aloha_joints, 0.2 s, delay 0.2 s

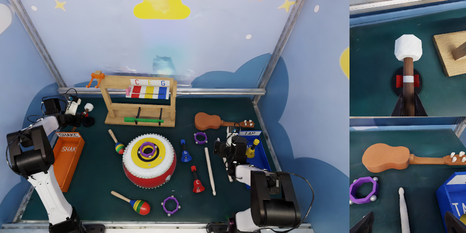R joints -2 84 26 26 0 -1, 378 -320 82, 84 -3 -53, -3 -100 1, 95. L joints 21 123 86 -13 24 24, 534 426 79, 70 -18 -69, -24 -97 1, 14. Camera -130 -60 893, 64 -1 -77, 0 -100 1
[0.360, 2.143, 1.504, -0.230, 0.417, 0.418, 0.14, -0.039, 1.470, 0.450, 0.446, -0.005, -0.018, 1.00]

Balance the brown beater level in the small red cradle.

[0.363, 2.143, 1.497, -0.223, 0.418, 0.410, 0.00, -0.039, 1.470, 0.450, 0.446, -0.005, -0.018, 1.00]
